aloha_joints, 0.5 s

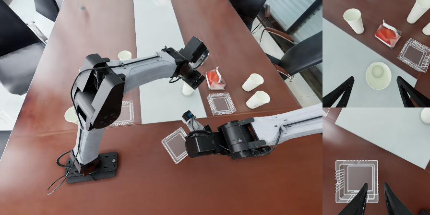R joints 92 86 51 -44 22 62, 56 -67 66, 37 19 -91, 46 -89 0, 37. L joints -55 123 103 -30 0 0, 324 -120 129, 37 -53 -76, -82 -57 -1, 93. Camera -53 106 597, 43 -11 -89, -13 -99 6
[-0.966, 2.141, 1.792, -0.524, 0.003, 0.000, 0.99, 1.602, 1.494, 0.888, -0.769, 0.389, 1.082, 0.39]

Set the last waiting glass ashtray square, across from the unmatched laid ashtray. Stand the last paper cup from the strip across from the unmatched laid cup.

[-0.980, 2.177, 1.818, -0.519, -0.010, -0.005, 1.00, 1.602, 1.494, 0.888, -0.769, 0.389, 1.082, 0.41]
